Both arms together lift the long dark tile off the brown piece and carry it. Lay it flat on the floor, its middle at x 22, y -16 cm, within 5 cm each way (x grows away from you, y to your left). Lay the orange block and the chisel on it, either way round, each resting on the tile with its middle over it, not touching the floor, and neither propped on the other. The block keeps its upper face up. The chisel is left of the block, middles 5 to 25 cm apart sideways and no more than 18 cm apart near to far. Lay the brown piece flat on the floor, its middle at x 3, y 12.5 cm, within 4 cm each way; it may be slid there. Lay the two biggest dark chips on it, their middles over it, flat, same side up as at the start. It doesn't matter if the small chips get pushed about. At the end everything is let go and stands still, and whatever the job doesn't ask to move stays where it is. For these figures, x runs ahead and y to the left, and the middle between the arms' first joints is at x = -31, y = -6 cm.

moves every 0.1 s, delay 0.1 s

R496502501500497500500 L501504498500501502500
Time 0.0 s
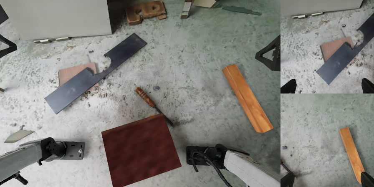C575 R584570293501588547600500498094 L408571302503588548600498497094

R491504502500495500500 L501509495500502505500
R483508503501490499500 L502516491500503509495
R475510505502485499500 L504517488502505513495
R468511507503479498495 L504520485504507518492
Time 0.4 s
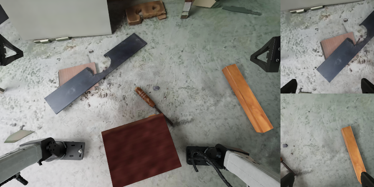C575 R582573294498590544600501502094 L409577299501590544600502495091

R463508508506476498495 L502523484505508522494
R459506508507473498494 L501527485505508524491
R457506508508472499500 L499527486505507525494
R469501507508479500500 L496515494506504520500
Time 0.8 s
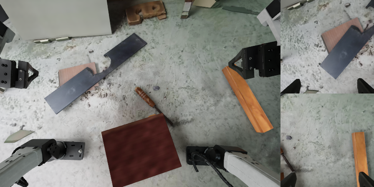C575 R571580296491591541597499524087 L413588291490590543597519483080

R469502507508478500500 L495515494507504520494
R465502507508477500500 L496518493507504521494
R469501505507480500500 L497515493506503517500
R466503506506478501495 L496516491506502518494
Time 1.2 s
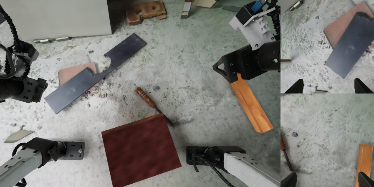C575 R562584298484590540590497544086 L414598286477586545589537473073

R465505507506477501495 L496518491507502519494
R469505506505480501500 L497516492506501516500
R466509507504478501500 L496517490506501517494
R464512509503477501500 L497518490507500519494
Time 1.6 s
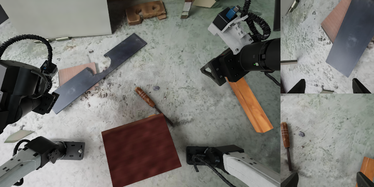C575 R554586299477589540580494560082 L416606282467582547578552465066

R468510508502480501500 L498515490506500516500
R466512508502478501495 L496517489507500517494
R464512508503476501495 L494520487507500519494
R468510505503480501500 L494519487505500517500
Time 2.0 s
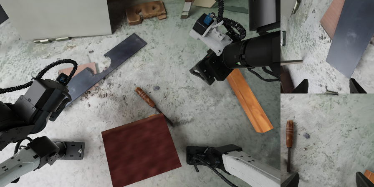C575 R544591301471589535565492575077 L418615278457573553565566461056

R465512505502478501500 L494519486505500518494
R463512506502476501500 L494520485506500519494
R468510505502480502500 L493516486505501517500
R464510506502477502494 L490512487505501519495
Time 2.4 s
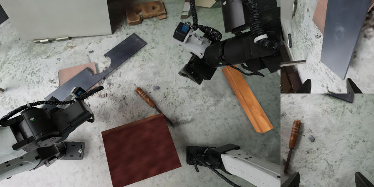C575 R535597303466590527549492587077 L421625273449566555549575456051

R461507507504475502494 L490507490506502520495
R453511508504472502494 L490511489504503520495
R450510510505472504500 L489512490504502516500
R458504509506477505500 L490506494505500510500
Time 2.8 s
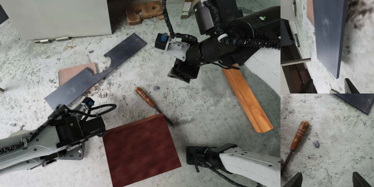C575 R526602304463591520531492595070 L420631270442558557537582456045

R458502510507478506500 L491507497505501508500
R500500500500500500500 L500500500500500500500
R500500500500500500500 L500500500
R503498498 L497497499498502503500
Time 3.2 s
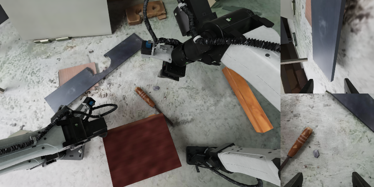C575 R518606305460590516517490598069 L422633270443558557543581460044

R503498497 L494495498498502505500
R503498498 L494495498498501504500
R503498497 L494495498499501504500
R498500498500498500479 L492496498497502503500
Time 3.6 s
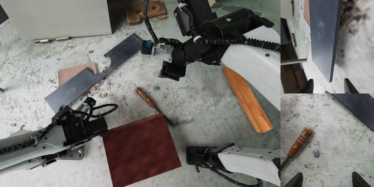C575 R518606305460590516518490598069 L422634271443559557542581459044

R493501499501496501479 L489497498495502503500
R482505501501491501489 L484501497491503502500
R474509504502487502500 L481504496488503501500
R461514506503482503500 L483505496488504501500
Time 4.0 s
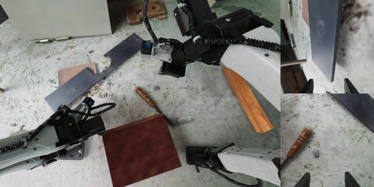C575 R517607305460590516516490598049 L420633270444562556543579455044

R453513509505478505500 L487505497488505501500
R459504509505482506500 L491505497490505502500
R457502510506481507500 L494504498493504503500
R455503510505479507500 L497502498496503503500
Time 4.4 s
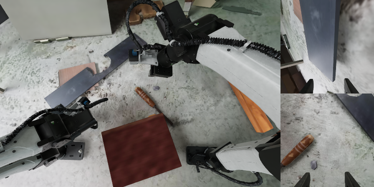C575 R507614307458590510498488599049 L416635270447568551542573446044

R457504508504480507500 L497501498498502502500
R455508506504479507500 L496501498
R454508504504478507500 L496501498
R458505505504480507500 L497500499
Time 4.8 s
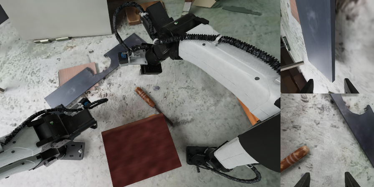C575 R497617310455589506484485598049 L416635270447568551541573444044

R455507505503478507500
R454509504503477507500
R459508502502480506500
R459511497501479505500
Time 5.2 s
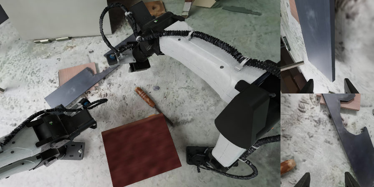C575 R484621314450587502465478591049 L416635270447568551540573444044

R458512496500477505500
R463510496499479504500
R467513492499478503500
R474515488498477502500
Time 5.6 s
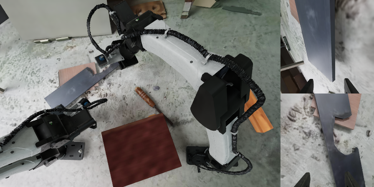C575 R473623318447585499453471583049 L416635269447568550540573444044

R480512487497480502500
R483513486495484501500
R486514485494488500500
R485513486494490500500
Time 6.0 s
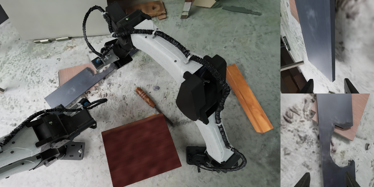C575 R466626319446584493441468574049 L416635269447568550540573444044

R487514485494491500500
R490514484493493500500
R493514485493495500500
R494514486493496500500
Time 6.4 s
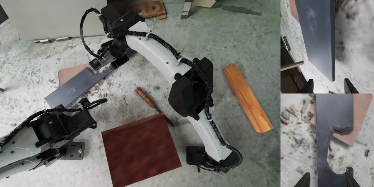C575 R463629319447584491438468571049 L416635269447568550541573444044

R493514488494496500500
R492515488494496501500
R492512488495496501500
R493509488495496501500
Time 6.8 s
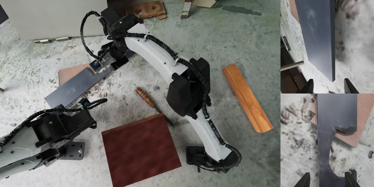C575 R463631319447584490437469571049 L416635269447568550540573444044

R494508488494496501500
R495508488494497501500
R495507488495497501500
R495506488495497501500
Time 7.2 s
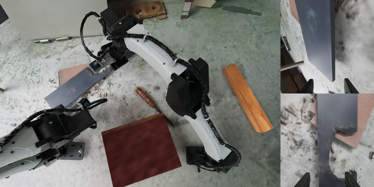C575 R462631319447584490437469571049 L416635269447568550540573444044

R496507489495497501500
R498507492496497500500
R500505495497498500500
R501500498
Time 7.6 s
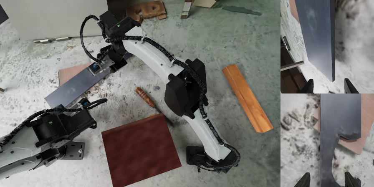C575 R461634316447583485435472571049 L416635269447568550540573444044

R501495500
R501495501
R501495502
R501496502
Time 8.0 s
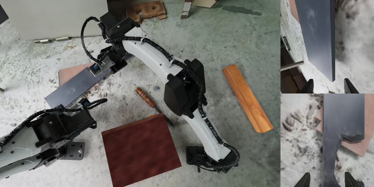C575 R461634316447583484435472571049 L416635269447568550540573444044

R500496502
R500497502
R501497502
R501498501
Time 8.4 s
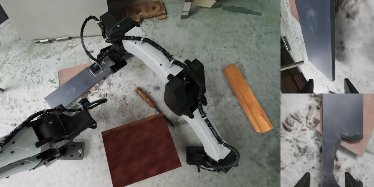C575 R461634316446583484435472570049 L416635269447568550540573444044

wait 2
R498506501 L497505504501499500500
R497514503501501499500 L493509509503499501500
R495520505 L493512513505500501500
R495526506 L498512517507502500500
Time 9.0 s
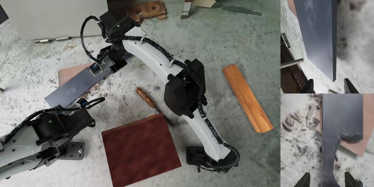C575 R461634316446583484435472570049 L411637269443567548540574445044

R494530506 L503509519508503499500
R494530506 L505507519508503499500
R494525506 L507505517507503499500
R494521506 L507504515507502500500
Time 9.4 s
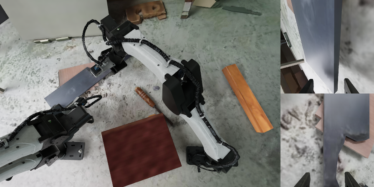C575 R460638316447583483435473571049 L410640271442564551538576448044

R494520507 L506503513508502502500
R493520507 L505503512509502504500
R494520507 L505502511510502503500
R494517506 L506501511511501502500
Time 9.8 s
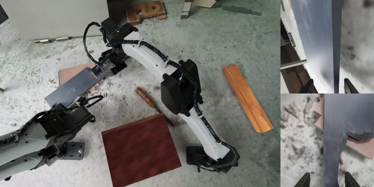C575 R460641317447583483435473571049 L409641273439559553533580450044

R495513506 L506501511512501501500
R495510506503501500500 L507501510511501500500
R495510505 L507500509509501498500
R495510505 L508499508507501496500
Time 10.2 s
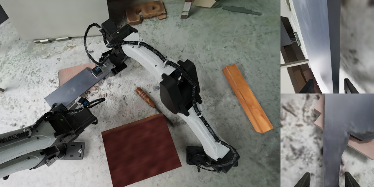C575 R460642317447583483435473571049 L408641274436552557528584454044

R496510505 L508500507506501496500
R497510503 L507500506505500497500
R498510502 L507500506505500497500
R500507501500501499460 L506501505503501497467
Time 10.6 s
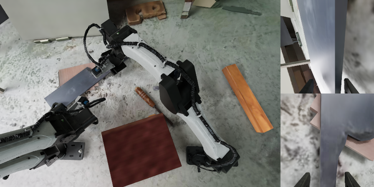C575 R459643318447583485435471570049 L408641275437551558529585457044

R501504501500501499460 L505500504502501498467
R502503500499501499470 L504500503501501498483
R503503499499500498472 L504498503500501500491
R503503499499500498472 L504498503500501500491
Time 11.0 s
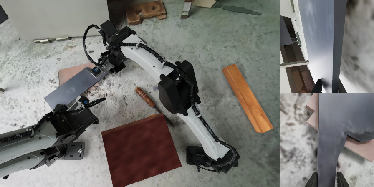C575 R458644318446583486435470570028 L409642275438551559531586459020

R503503499499500498472 L503498503500501500492
R502503500 L503499503
R502503500 L503499503
R502503500 L503499503
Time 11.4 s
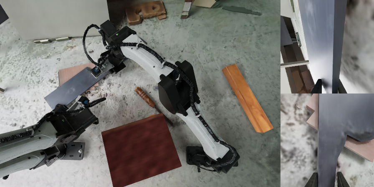C575 R458644318446583486435470570028 L409642275438551559531586459020

R502503500 L503499502
R502503500 L503499502
R502503500 L503499502
R502502500 L503499502
R502502500 L503499502
R502502500 L503499502
R502502500 L503499502
R501502499 L503499502
R501502499 L503499502
R501495499501500501490 L503499502
R501488500 L502499502
R502480499503501502490 L503497502
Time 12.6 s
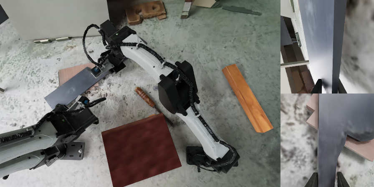C575 R458644319447583486435471570028 L409642275438551559531586459020

R502471498504501503490 L502495502
R503459496505502504490 L503490502500503500490
R504447494505502505490 L501486501500503500490
R501448494504501506490 L499487500
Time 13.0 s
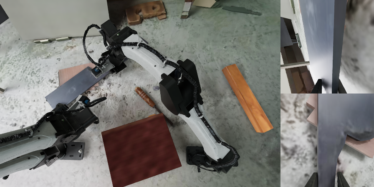C575 R460643318448585489437471572028 L410640276440552561531585458019

R499446493504500507490 L497487499500502501490
R497443492504499508490 L496486498501501501490
R498443491504500508490 L496483498501502501504
R498444490504500508490 L495482497
